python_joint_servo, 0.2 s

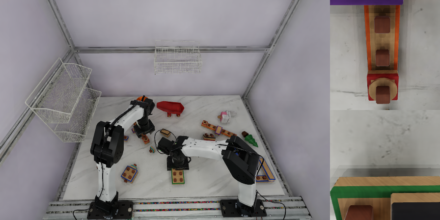R joints 57 112 75 -53 0 57, 186 -12 27, -1 -2 -100, 2 -100 1, 63. L joints -21 117 94 -67 0 -52, 363 164 76, 0 0 -100, 50 -87 0, 55. Camera -127 62 878, 65 -1 -76, -2 -100 0
right.servo_j([1.003, 1.955, 1.308, -0.933, 0.007, 0.987])
right.gripper.move(0.063)
left.servo_j([-0.365, 2.038, 1.643, -1.174, -0.005, -0.900])
left.gripper.move(0.055)

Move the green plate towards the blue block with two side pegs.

right.servo_j([1.017, 1.968, 1.310, -0.901, 0.004, 1.022])
right.gripper.move(0.022)
